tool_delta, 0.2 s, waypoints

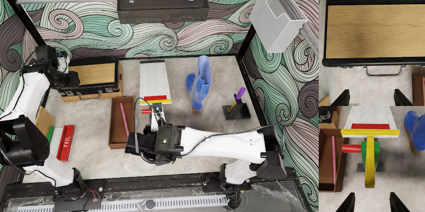R -6 634 296, -4 67 74, 100 -2 7, 45. L -393 656 526, -4 85 52, 100 0 8, 56. Camera 853, 0 85 52, 100 1 0

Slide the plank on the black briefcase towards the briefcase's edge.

R501500499500499501500 L560513535501512498501
